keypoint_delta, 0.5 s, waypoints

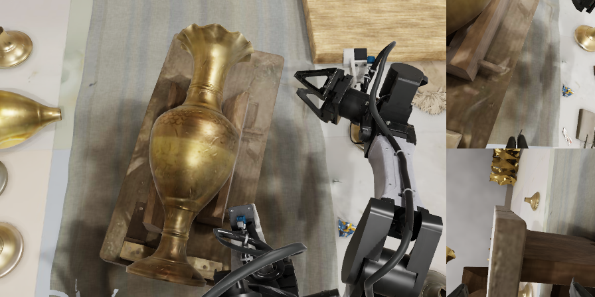R 174 730 514, -84 14 52, 23 96 12, 71. L 64 646 160, 9 70 71, 97 -22 9, 0. Camera 970, 2 89 45, 100 -3 0

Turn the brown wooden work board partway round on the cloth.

R495521532500477481468474466 L539572502453496509454494501
